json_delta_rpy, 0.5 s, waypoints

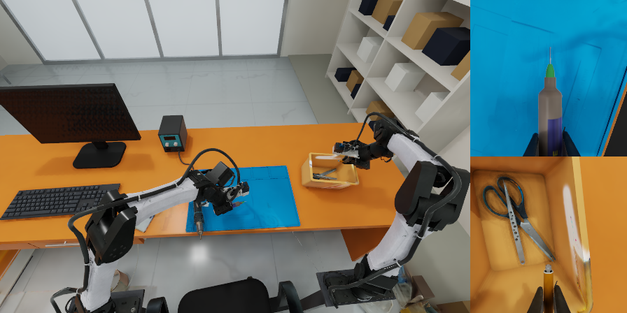R 428 -497 126, 40 25 -88, 90 -30 32, 8. L 301 -1 57, 9 -38 -92, -96 -26 1, 18. Camera -78 -3 806, 64 -4 -76, -8 -100 -1

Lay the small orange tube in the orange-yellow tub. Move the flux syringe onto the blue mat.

{"right": {"position": {"x": 18.4, "y": 11.3, "z": 1.7}, "rotation": {"roll": -0.1, "pitch": 0.1, "yaw": -0.5}, "grip": 0.00}, "left": {"position": {"x": 0.0, "y": 0.3, "z": -29.4}, "rotation": {"roll": 0.1, "pitch": 0.0, "yaw": 0.3}, "grip": 0.00}}
